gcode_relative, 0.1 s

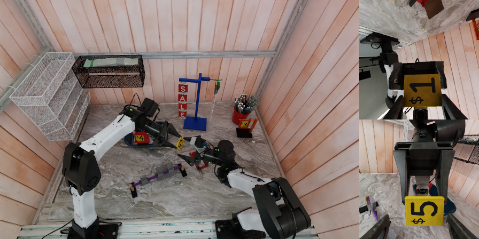R 287 -78 218, 39 92 -3, 91 -38 18, 75. L 304 -50 238, -28 -85 -45, 90 -40 18, 49. Camera -114 -51 893, 64 -2 -77, -3 -100 0

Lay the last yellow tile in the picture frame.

T1 G91 G1 X0.0 Y0.0 Z0.0 A0.0 B0.0 C0.0 S75.6
T2 G91 G1 X0.0 Y0.0 Z0.0 A0.0 B0.0 C0.0 S43.8
